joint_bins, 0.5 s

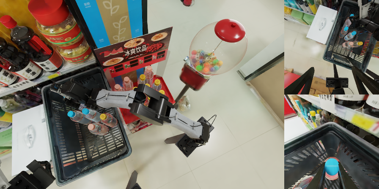R joints 32 143 111 1 0 0, 569 134 202, 72 46 -52, 54 -84 1, 28. L joints 13 78 97 -83 5 11, 276 280 424, 44 2 -90, 3 -100 0, 92. Camera 140 3 830, 28 -24 -93, -66 -75 0

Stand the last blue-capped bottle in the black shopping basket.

128 134 123 132 128 128 34 128 128 128 128 128 128 255
